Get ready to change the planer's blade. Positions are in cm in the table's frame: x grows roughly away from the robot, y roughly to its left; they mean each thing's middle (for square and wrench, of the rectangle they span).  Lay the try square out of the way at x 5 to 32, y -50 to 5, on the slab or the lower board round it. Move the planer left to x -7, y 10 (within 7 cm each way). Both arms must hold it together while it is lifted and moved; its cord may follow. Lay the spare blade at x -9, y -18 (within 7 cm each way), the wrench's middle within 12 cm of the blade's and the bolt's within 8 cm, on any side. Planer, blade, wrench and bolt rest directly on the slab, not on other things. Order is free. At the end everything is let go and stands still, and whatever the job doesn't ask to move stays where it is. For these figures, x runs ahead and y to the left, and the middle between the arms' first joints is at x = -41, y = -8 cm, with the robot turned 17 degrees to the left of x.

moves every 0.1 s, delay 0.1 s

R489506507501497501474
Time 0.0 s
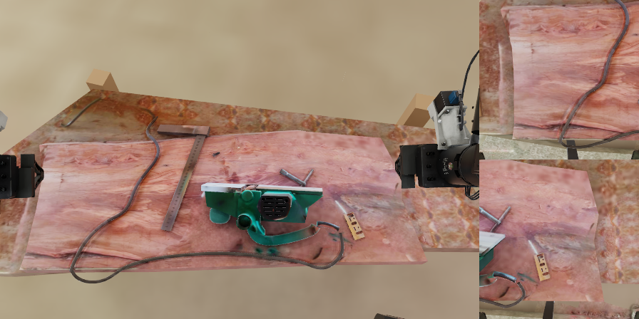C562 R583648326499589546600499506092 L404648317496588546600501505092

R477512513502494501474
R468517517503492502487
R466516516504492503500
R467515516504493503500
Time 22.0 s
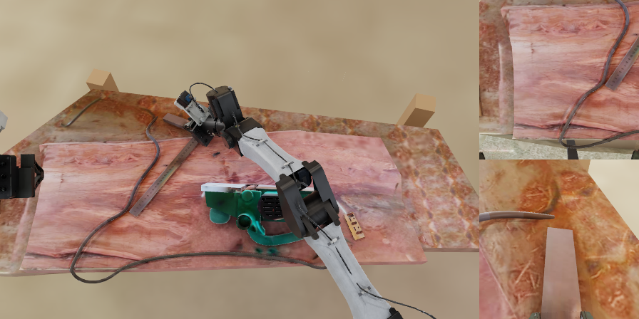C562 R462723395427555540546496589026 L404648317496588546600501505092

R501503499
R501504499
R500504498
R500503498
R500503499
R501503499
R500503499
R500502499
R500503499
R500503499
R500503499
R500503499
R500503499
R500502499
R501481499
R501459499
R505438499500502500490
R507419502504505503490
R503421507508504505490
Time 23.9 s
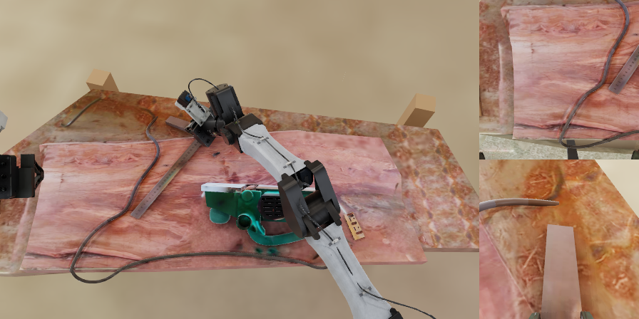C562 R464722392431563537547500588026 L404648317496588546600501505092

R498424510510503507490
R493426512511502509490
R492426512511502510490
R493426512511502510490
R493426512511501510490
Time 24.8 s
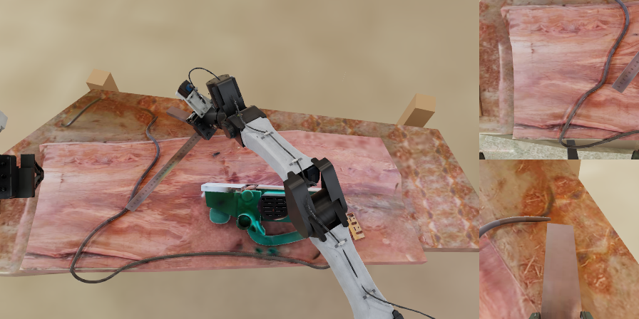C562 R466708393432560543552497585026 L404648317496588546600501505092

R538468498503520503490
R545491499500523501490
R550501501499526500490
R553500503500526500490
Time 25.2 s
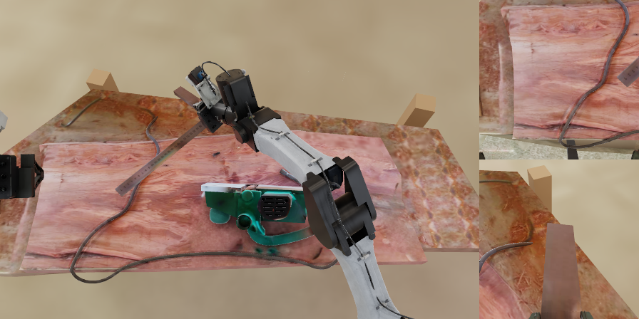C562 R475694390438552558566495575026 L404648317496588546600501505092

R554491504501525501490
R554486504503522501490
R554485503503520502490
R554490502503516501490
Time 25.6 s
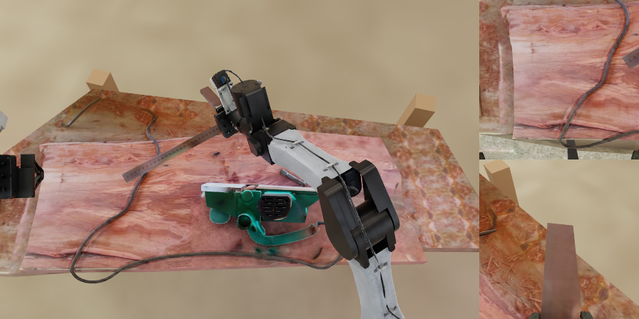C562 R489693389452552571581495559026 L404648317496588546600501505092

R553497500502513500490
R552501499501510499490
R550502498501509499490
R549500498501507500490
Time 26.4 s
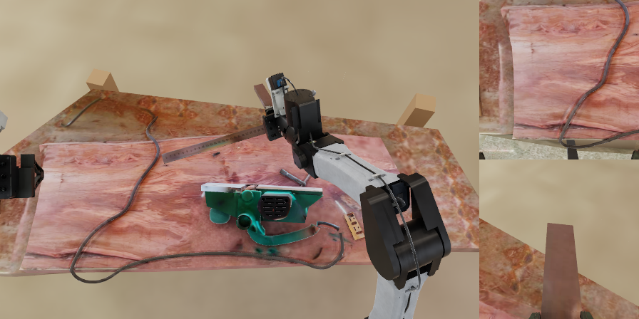C562 R521691388468550581592495540026 L404648317496588546600501505092

R543501495502504499490
R543503494502505499490
R543505493501506499490
R543507492501508499490
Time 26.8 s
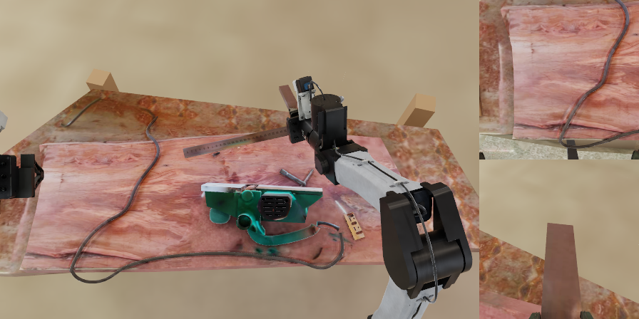C562 R536691386475548584595495532026 L404648317496588546600501505092

R543506493502510500490
R544508492502513500490
R546509492502516500490
R548510492501519501490
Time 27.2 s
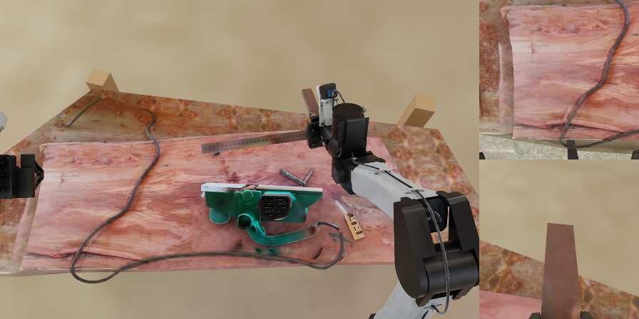C562 R549692384483546587597495522026 L404648317496588546600501505092

R550510492501520501490
R550513492502520501490
R550515492502520501490
R542527493501517500490
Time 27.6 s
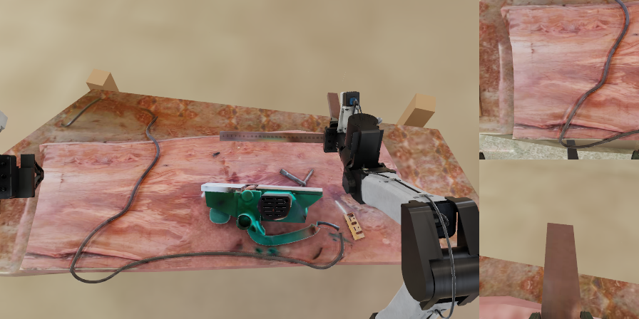C562 R562694382498543590600496504026 L404648317496588546600501505092

R535537494500514500490
R523548496497510500490
R515559494493506499490
R510557494492504499490
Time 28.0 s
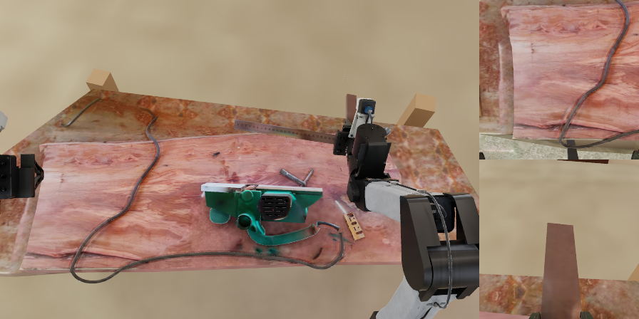C562 R570699382508537592600498492026 L404648317496588546600501505092

R509541495494503499490
R508534496495503499490
R508532496496503499490
R508535495495503499490
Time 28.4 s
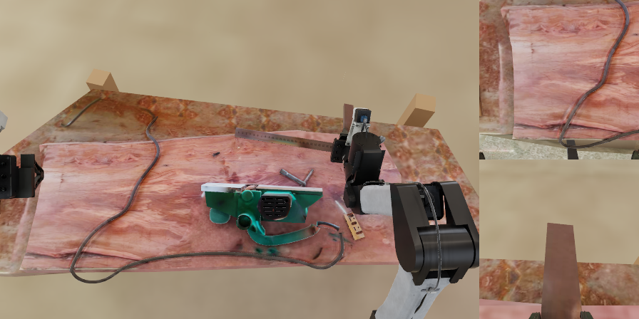C562 R571706381509539592600498492026 L404648317496588546600501505092

R508537494494503499490
R508534494494503499490
R508531495495503499490
R508531495495503499490
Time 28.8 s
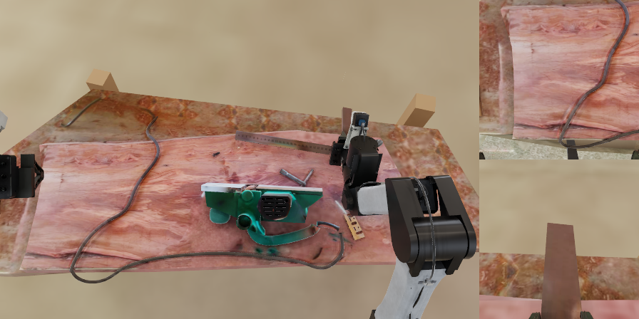C562 R571710381509539592600498492026 L404648317496588546600501505092

R508532494495503499490
R508529494495503499490
R508526494495503499490
R508523494495503499490
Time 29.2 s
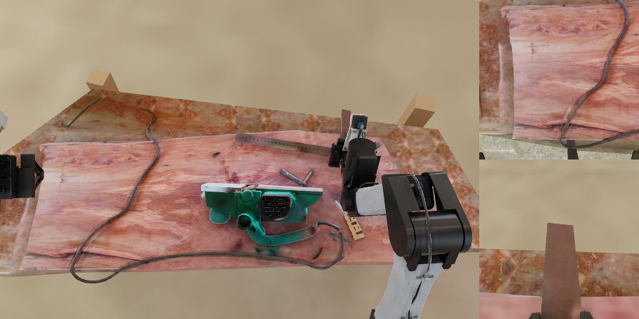C562 R571713381509539592600498491026 L404648317496588546600501505092

R508522494495503499490
R508522494495503499490
R508522494495502498490
R507519495496502499490
R505512496498501499490
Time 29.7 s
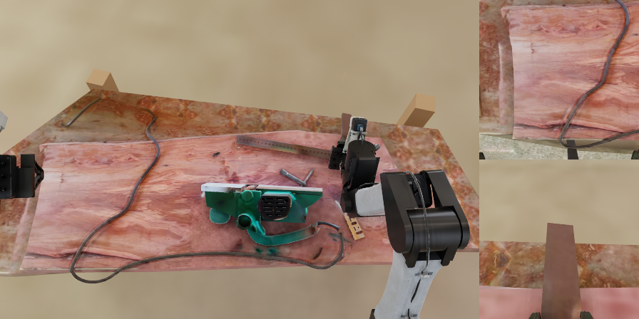C562 R572716380510542590599497490026 L404648317496588546600501505092

R502503499
hold
hold
hold
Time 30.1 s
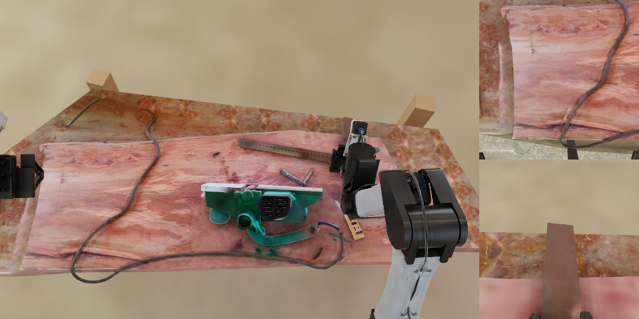C562 R573718380511543590599497489026 L404648317496588546600501505092

R500499500500500499540 L508507503503506500460
R500499500500500499540 L517514506505512501460
R499486499499500499540 L524519505507517501473
R499472499499499499529 L530518504508521500491
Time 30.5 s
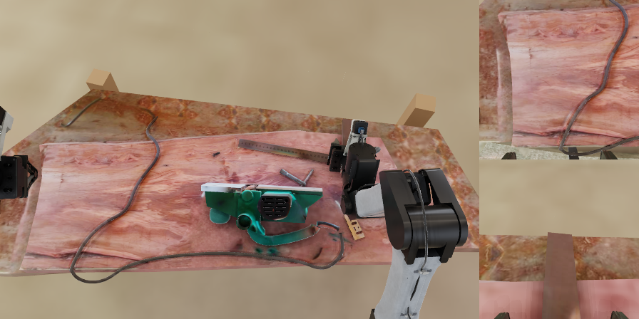C562 R573718380511543590599497489068 L405651319498587549600502501051

R497454498500498498520 L529515503508521500500
R495440499503496497507 L528514503507520500500
R494444500504495496500 L524512502505518501500
R489449496503491494500 L526513503506519501500
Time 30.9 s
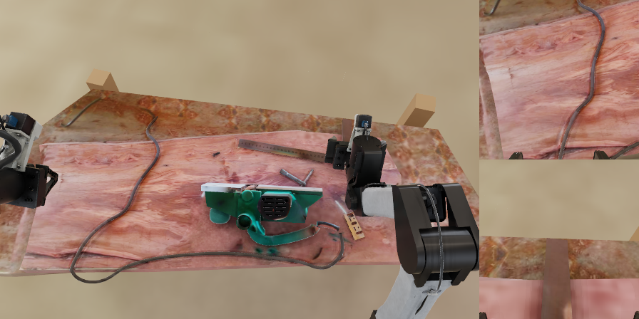C562 R573709377512546588599495490092 L412657321506583556599503484045

R485453492500488492500 L528515504508521501500
R480452487500484489500 L531518504508523500500
R475451485500481488500 L532519503508523500500
R473453482499479487500 L533518503509524501500
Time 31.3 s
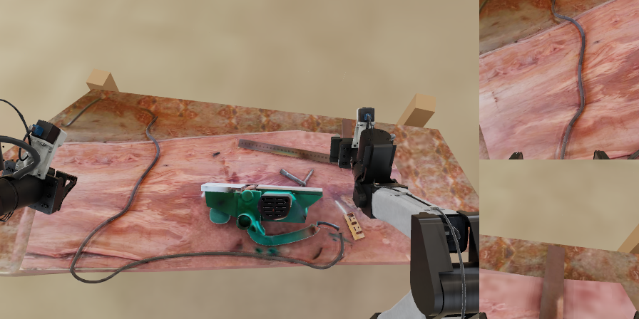C562 R572698372509549587599486497092 L419663324516579560594506467045

R470457481498477486500 L533518502509524501500
R467455481499476486500 L533517502509524501500
R466453482500475486500 L533518503509524501500
R464454481501475486500 L533518502508524501500
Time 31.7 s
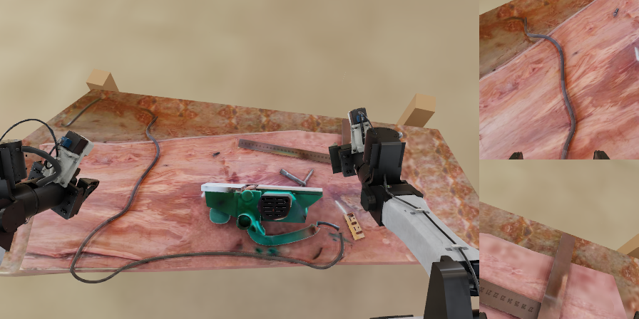C562 R568689363501556583595474517092 L427670327528573562585511449045

R463456479501475486500 L533519502508524500500
R462462476501475486500 L532520502508524500500
R462466475500476486500 L533523502507524500500
R462469474500476486500 L533525501507524501500
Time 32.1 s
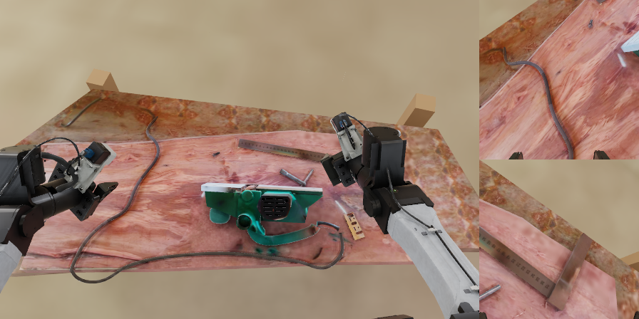C562 R560682354492562578584463538092 L435675329540567563572519434045

R462470473500476487500 L533524501507524501500
R463471472500477487500 L533524501507524501500
R464472472500478487500 L533524501507525501500
R465476471500478487500 L533524500507525501500
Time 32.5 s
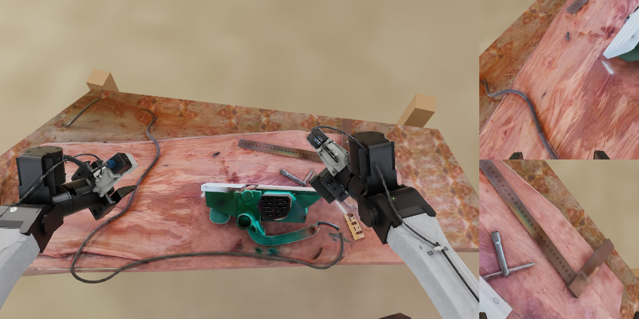C562 R549678344484569571567456559092 L444682332552562558557526422045

R468480470500478486500 L532524499507524500500
R469484469500479486500 L532524498508524500500
R470486470500479486500 L532524498508524500500
R471489470499479487500 L532524497508525501500
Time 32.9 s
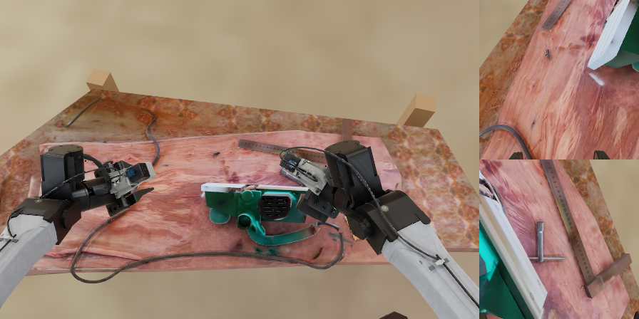C562 R540677332479576561545451575092 L452689335563558552539534414045

R472491469499480487500 L532523497508525501500
R471494470499480487500 L533522499508524500500
R471497471499480487500 L533519501510524500500
R473507482499483488500 L534515504510521499500
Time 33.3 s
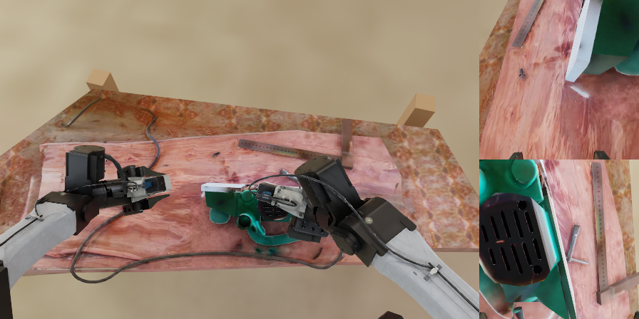C562 R531678321479582553520451585092 L460699335571557540519539410045

R475517491499485490500 L535510508510519498500
R481523503499490493500 L534507509508515498500
R486523507500493496500 L530506508506511498500
R493526505499495496500 L526505506505508498500
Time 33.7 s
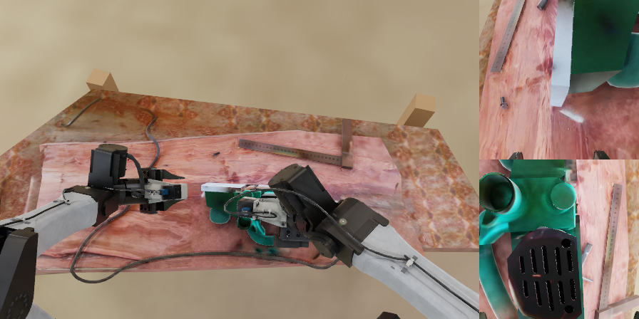C562 R524683320478584550506450586092 L469706338577555532505545411045

R498522500497496496500 L518501505504506498500
R498519499497497496500 L516500504502505498500
R497517500498497497500 L515499506502504498500
R498517501498498498500 L516499506503503498500
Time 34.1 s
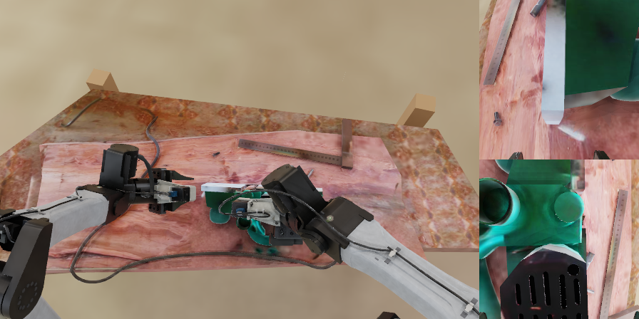C562 R522688322478584550503449586092 L473708339578555530501547412045

R500517499497498497500 L515500505502503499500
R500516499497498498500 L513501504
R500515500497498498500 L512501505
R500515500497498498500 L512501506
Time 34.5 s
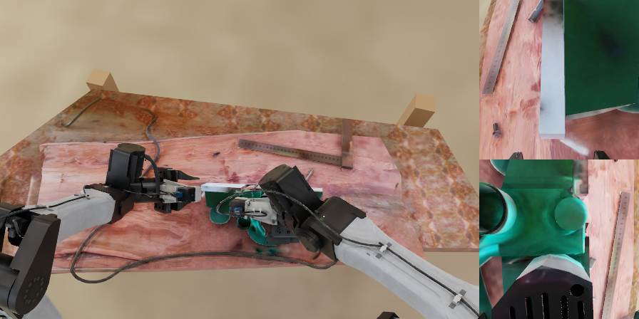C562 R521691324479584550503449586092 L476709339579554529499548412045

R500515499497498498500 L512500506
R500513497497498498500 L510499505
R501511495497498498500 L508498504
R501509495497498498500 L507497504
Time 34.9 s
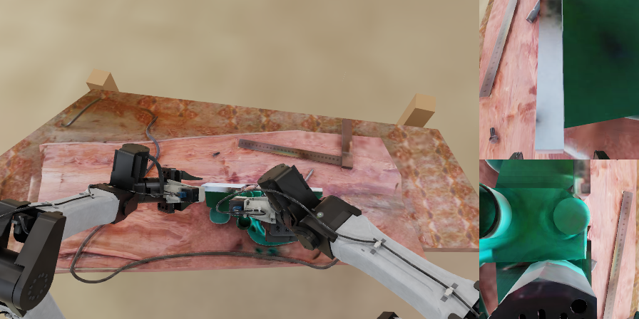C562 R521693325479584550502449586092 L478710340579554529499548412045

R501508495497498498500 L507497504
R501507495497498498500 L507497504
R501507495497498498500 L505497503
R501507496498498499500 L503498501
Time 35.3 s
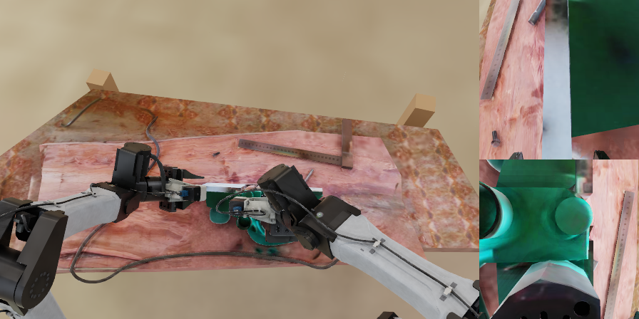C562 R521693325479584550502449586092 L479710341579554529499549413045

R501505496 L502499500
R500503497
hold
hold
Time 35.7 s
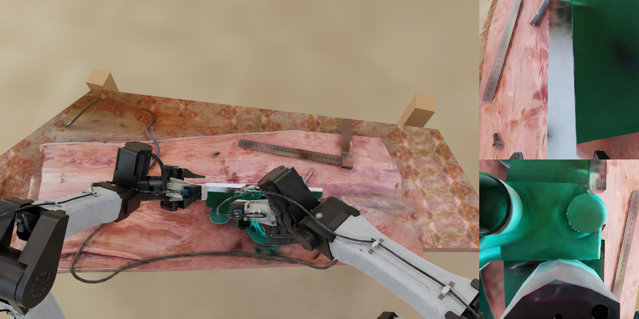C562 R521695324480585549500450587092 L479710341579554529499549413045

hold
hold
hold
R500500500500501500460 L500499500500500499460
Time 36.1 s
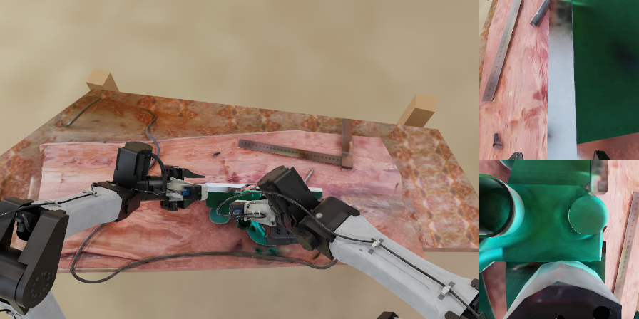C562 R521695324479585548500451587092 L479710341579553529499549413045

R500500500500501500460 L500499500500500499460
R500500500500501500465 L500500499499500500478
R500499501500501500482 L499500499499500500489
R500499501500501500483 L500500499499500499489
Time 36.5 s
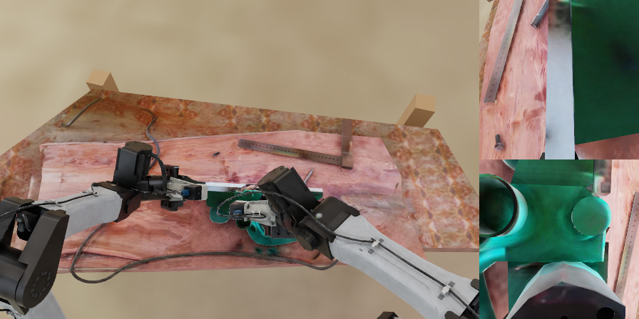C562 R521695324479585548500451587054 L480710341580553529499550413012

R500499501500501500483 L500500499499500499489
R500485501 L499488499
R500471501 L499476499
R499456502 L500464499
R498444503503500502490 L499453501
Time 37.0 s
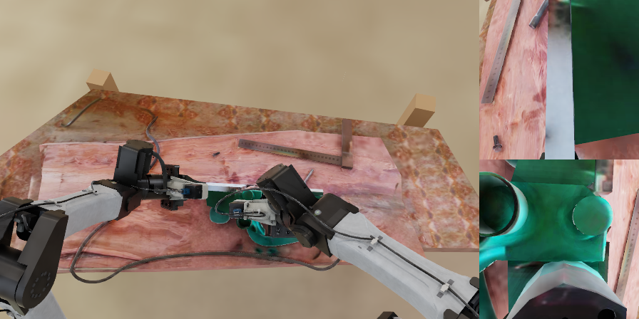C562 R521694323481587545500454589054 L480709340579555526497546411012

R491435508507499504490 L495445505505498498490
R486426514511498505490 L489436512509497497490
R486430518515497505490 L489438519514497496490
R476429523519497506490 L479437525518497495490
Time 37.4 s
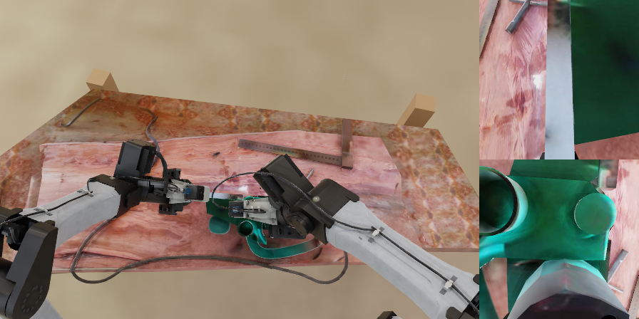C562 R522690319485593533500467594054 L480706334578560518495533406012

R478435523520497506490 L480443526519497495490
R469433522519497507490 L471441524518497496490
R463436521519497507490 L464445522518497496490
R467438519519497508490 L469447521518497496490
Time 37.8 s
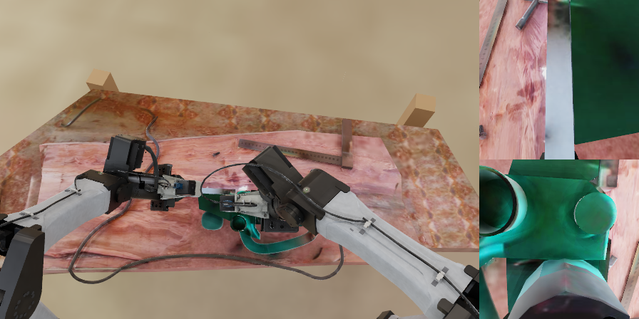C562 R517687320486593533498467594054 L475703335577561519497533406012

R464440519519497508490 L466450522519497495490
R461441517518496508490 L463452519517497495490
R452442517517496508490 L454454517517497495490
R449442517517496509490 L451454517517497496490
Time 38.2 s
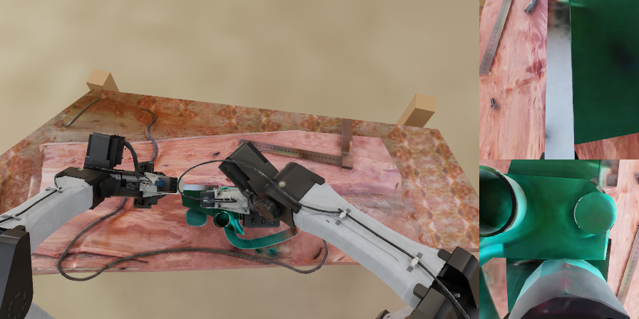C562 R508686323485593534496465594054 L465701336576561522500535406012

R450441516517496509490 L452454517517497495490
R452444515517496509490 L455455517517498495490
R453445515517496509490 L456457518518498494490
R461452515517497509490 L465464519519499494490
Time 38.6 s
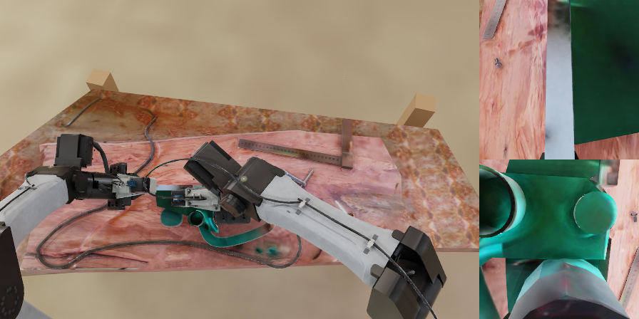C562 R493688324484593533493465594054 L450702335574563525503534406012

R469461513517497509490 L474472519518500493490
R480470511515498509490 L486481517516502493490
R487478508514499508490 L493489515515503492490
R491482506513499507490 L497493512514503491490
